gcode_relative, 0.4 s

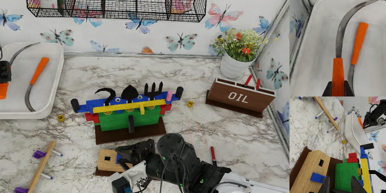R 221 17 135, 40 81 -43, 59 13 80, 34. L 520 426 113, 62 8 -78, 14 -99 1, 19. Camera 1 -4 698, 59 -7 -80, -3 -100 6

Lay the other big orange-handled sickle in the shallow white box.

T1 G91 G1 X-14.9 Y49.8 Z-11.3 A-6.1 B-2.0 C8.0 S34.1
T2 G91 G1 X0.0 Y-0.4 Z-32.4 A0.1 B0.2 C-0.2 S0.0
